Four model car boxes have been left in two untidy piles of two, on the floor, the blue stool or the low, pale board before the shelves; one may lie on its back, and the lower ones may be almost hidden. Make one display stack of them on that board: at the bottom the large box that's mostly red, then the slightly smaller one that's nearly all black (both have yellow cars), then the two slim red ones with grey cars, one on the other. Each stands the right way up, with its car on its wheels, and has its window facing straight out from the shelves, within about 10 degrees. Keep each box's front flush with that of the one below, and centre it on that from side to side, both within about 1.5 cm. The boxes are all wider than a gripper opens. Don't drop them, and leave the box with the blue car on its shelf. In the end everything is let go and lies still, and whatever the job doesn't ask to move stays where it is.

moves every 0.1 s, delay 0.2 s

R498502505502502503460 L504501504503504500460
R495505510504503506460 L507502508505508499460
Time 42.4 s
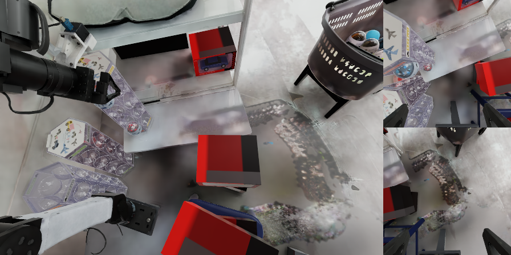C565 R603580267511589545596502472094 L433582317511589543597501474095

R487521518505506515474 L515516509507516499474
R479536524505508523495 L523526507509523498494
R470552528504509530500 L529542502509528497500
R464558531505509533500 L533548501510532496500
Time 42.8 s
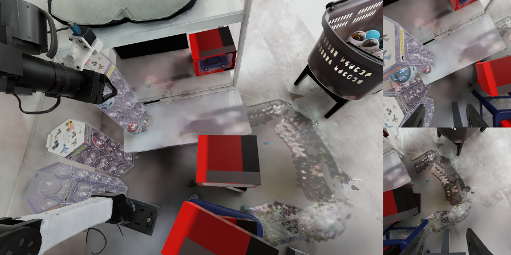C565 R602585269507589545594509468051 L434588318514589543594501467052

R461561533505510534500 L534552502512534496500
R461560535506510535500 L536552503514535495500
R462559538506511536500 L536552504516535495500
R463560538506511536500 L537551505518535494500
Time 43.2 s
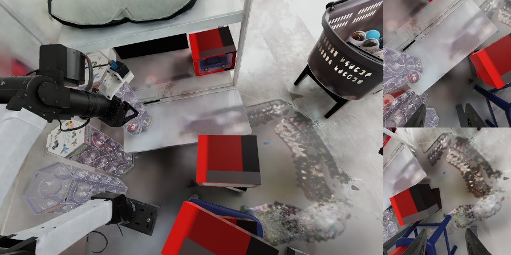C565 R593608274483589542583536458050 L442609314527589537582499443050

R462560537506510536500 L537550505519535494500
R462558536506509536500 L537550504520535494500
R462556533505509536500 L536552502520535494500
R463554530504509536500 L535554499519534494500
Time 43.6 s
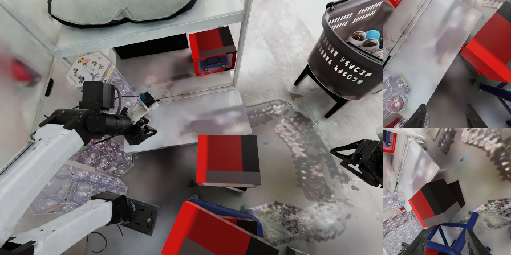C565 R582633281458580543560559446050 L450631310542585531560501420050

R464549525504508534500 L533550497519532493500
R466544523504507532500 L532545496519531493500
R468538520504506530500 L530540495519529493500
R470534517503505528500 L529537494518527492500
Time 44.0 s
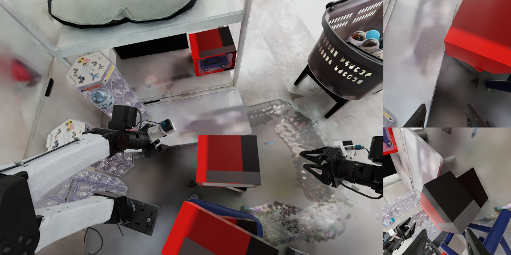C565 R571656285438565544530571437050 L458654304552582523532505406050

R472531511501504525500 L525534491515524493500
R474529506500503523500 L522531488512521493500
R478523501499502518500 L518523488509517494500
R482518498499501515500 L514518487505513495500
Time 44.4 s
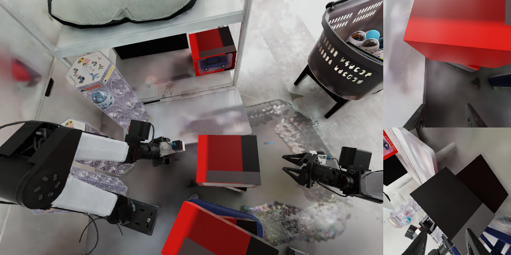C565 R563673286427551546507572431050 L463671298559579515509512401050

R487508499500500510500 L510509492503509495500
R491502499501499507500 L508504494502506495500
R493497499502498505500 L506500495501504496500
R494497499501497504500 L506499494500503496500
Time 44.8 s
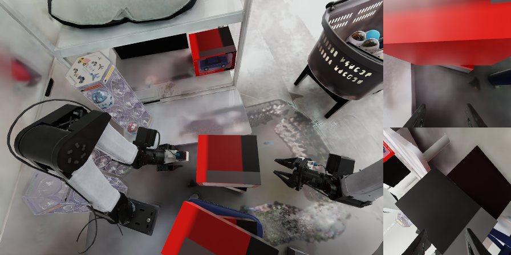C565 R559681286423544546496569428050 L466678294561578511498515401050

R493498497500497504500 L505498493499503497500
R493499496500497504500 L505499493498503497500
R493499494499497504500 L504499493497503497500
R493500494499498504500 L504499493497503497500
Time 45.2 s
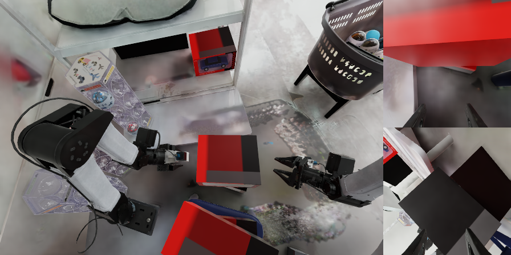C565 R559681287423543547496571429050 L466678295562577512497518402050

R494500495499498503500 L503500493497502498500
R496500496 L502500495498501498500
R498499498 L501500496
L501500498
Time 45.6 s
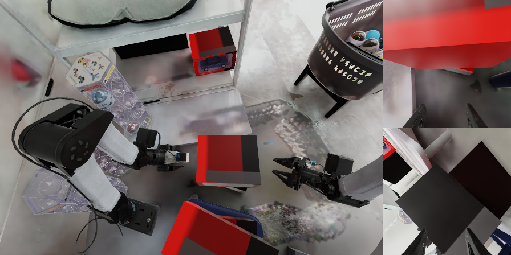C565 R557681286421541546495570429050 L467678294564576510496517401050

hold
hold
hold
hold
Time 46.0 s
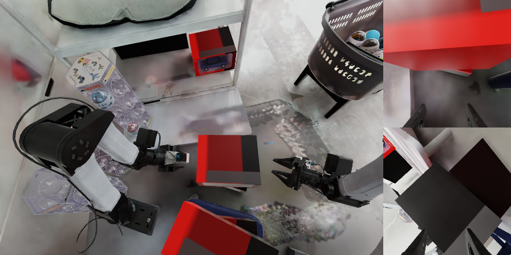C565 R557680286420540545495570429050 L467678293565576509496516401050

hold
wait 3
R497503514502504498500 L508504514503497500500
R493505528503507497500 L517507527506493500500
R478509530503507497500 L529515525506494501500
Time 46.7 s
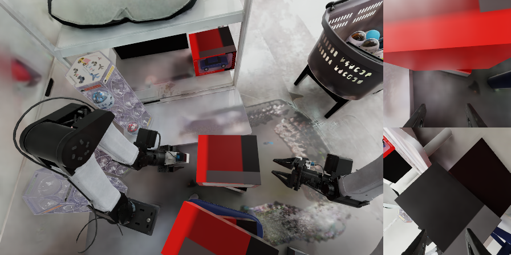C565 R557680285420540545495570429050 L468678293565576509496516401050

R469510530504506497500 L535518523506494501500
R469507523504505498500 L533516515504496501500
R475504518504504499500 L527513510503496501500
R483498513504502500500 L524499514505498496500
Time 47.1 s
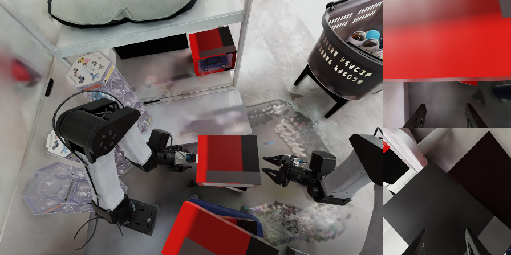C565 R547685289420541544496569428050 L476684294564576508494516401050

R486495508504499502500 L525490516507500493500
R481491501504494504500 L532477518509504487500
R475488495504490506500 L542468520512508481500
R475482493504489506500 L540464517510509482500
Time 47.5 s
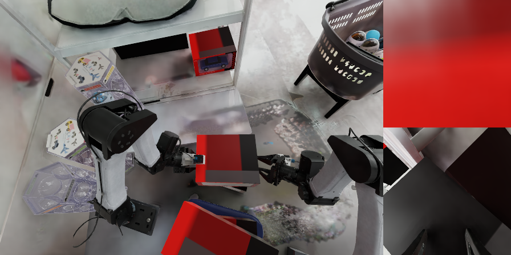C565 R542686290421541545495569428050 L481687293563577509495515401050

R475476492503489506500 L538459514509509483500
R475467492503489506500 L536451512509509483500
R475459493504489506500 L535444510508509483500
R475455497506489507500 L537440514511509481500
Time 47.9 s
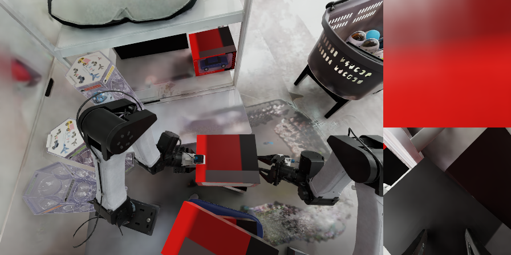C565 R542685290421541545494568427050 L481687293562578508495514401050

R475459497507488507500 L539441518513509480500
R475468496506488507500 L539450517512509480500
R474473494505488507500 L538456515512509481500
R474477492505487507500 L538459514511509481500
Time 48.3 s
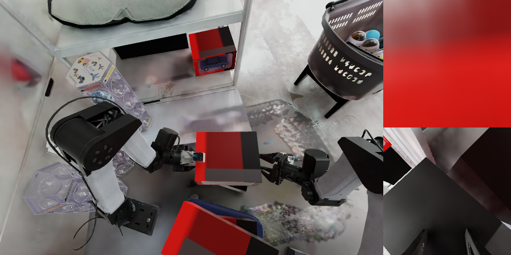C565 R542679290422542547494569428050 L481680294562578509496515401050

R474477492505487507500 L538460514511509481500
R474477493505487507500 L538460515512509480500
R474477493506487507500 L538460515512509480500
R474477494506487507500 L539460516512509480500
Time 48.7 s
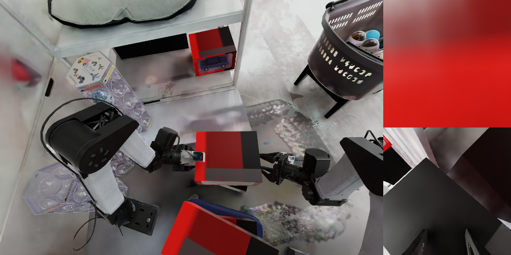C565 R542678290422542546494569428050 L481679293562578509496515401050

R475477494506488507500 L539460516512509480500
R475477494506488507500 L539460516512509480500
R478489484498490506500 L539459514511510480500
R481501475489492504500 L538458511509510480500
R479496483489490505500 L539450519510511479500
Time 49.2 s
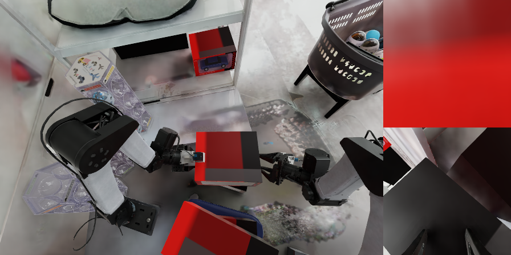C565 R542678290422542546494568427050 L481679293562578509496514401050

R477488496492488505500 L540442529511512478500
R473483518496485507500 L537446548511509479500
R469483533499483508500 L535454562510507480500
R465484541501481508500 L532458568510505480500
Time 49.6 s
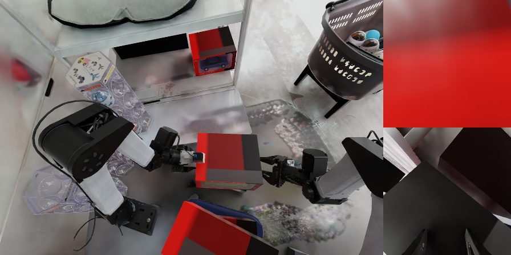C565 R542681289422548541493559419050 L481677293562578505494511401050

R461485537500480509500 L530462565509505481500
R457489530498479509500 L528464559508506482500
R454491525497478510500 L527465556507506483500
R451490522497478511500 L527465554508507483500
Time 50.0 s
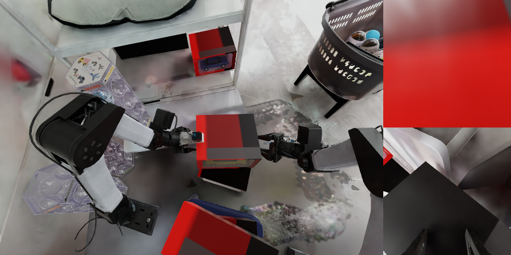C565 R542678312422547541496562422050 L481674312564576511500515401050

R449490520497478511500 L527466553508507484500
R447490517497478511500 L528467550508507484500
R445490514497478511500 L528468549508507484500
R444490511498478512500 L529468546509507483500
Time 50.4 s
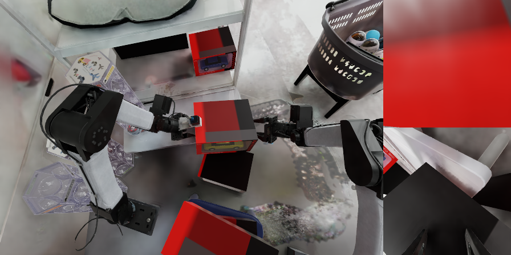C565 R541678330421548538500562421050 L479674327563576514504514401050

R443490508499478512500 L530468545510508483500
R442492503500479512500 L532471541511508483500
R442494500501479512500 L533473539512509483500
R442498492501480512500 L534476534513509483500
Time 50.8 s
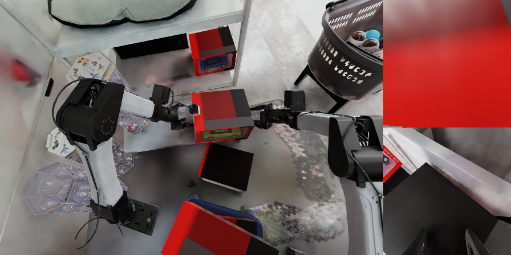C565 R539680344419547535503562422050 L478675339563576516508515401050

R442501488502480512500 L535479531514509483500
R443503480501480511500 L536479524513510484500
R444504477501481510500 L537478520513510484500
R446502475500483509500 L538472518513511484500
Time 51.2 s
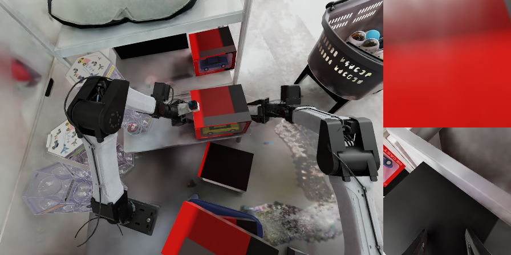C565 R538683351417545534504564424050 L477680345563576518510515402050

R447502474499484508500 L539469516513511484500
R448502474498484508500 L540467515513511484500
R448502474498485507500 L540466515512511484500
R448502473498485507500 L540465514512511484500
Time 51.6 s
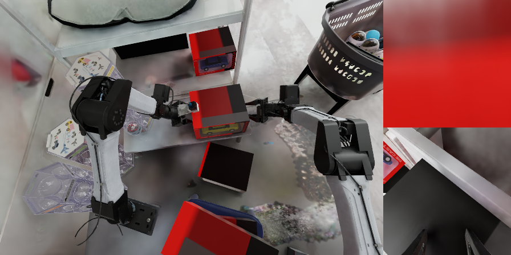C565 R537683352416543533504566425050 L476683346563576518510515402050

R448502473498485507500 L540465514512511484500
R448502473497485507500 L540465514512511484500
R449502473498485507500 L540465514512511484500
R448502473498485507500 L540465514512511484500
R448502473498485507500 L540465514512511484500
R452512468494486507500 L545464512513513482500
R455522463490487506500 L549462511513515480500
R456528461488488505500 L547467508512515482500
R457534458487488504500 L545471506510514483500
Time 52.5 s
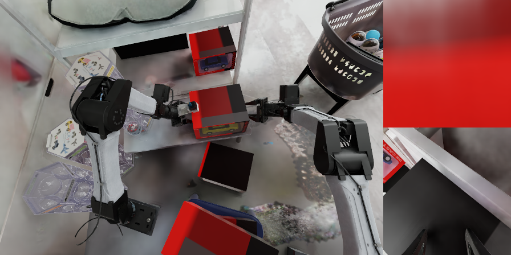C565 R537683352416543533505566425050 L476683346563576519510516402050

R471535466487493502500 L534477506508511487500
R486534474488497499500 L523482506506507491500
R499530481488501497500 L512487505504504495500
R513525489490504495500 L502493504502501499500
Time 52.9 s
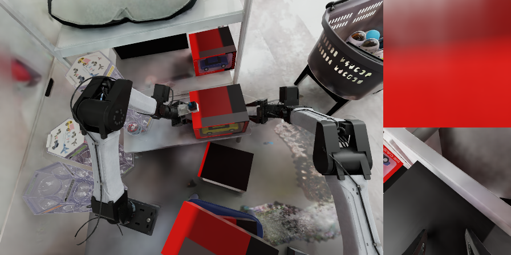C565 R538686351416543532505566425050 L476683346563575519510516402050

R514519490497501494500 L499491503503502499500
R516512493504497493500 L495490502504503499500
R523504493524489486500 L489484494507503499500
R533494494541483480500 L485478488509503499500
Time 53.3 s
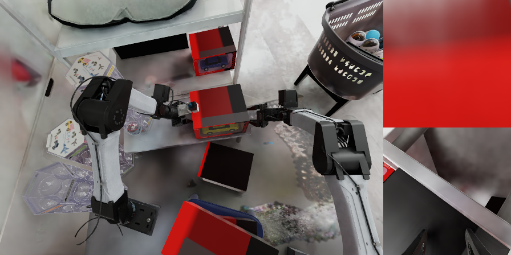C565 R538690347417547529506561421050 L476683346563575518509516402050

R537490484554477474500 L486475478512504499500
R538489478561474468500 L490473476515506498500
R534490473565472464500 L494481471516508497500
R529484475569469462500 L496489468516510496500
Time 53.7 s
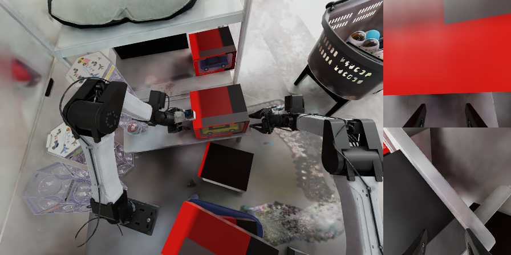C565 R545692338418549529527579445050 L472682336564575517505518402050

R527483476570468460500 L496497469517511496500
R528485476570467458500 L495501471518512495500
R527492473567468457500 L496505476518512495500
R525497472565468456500 L497511478517512496500
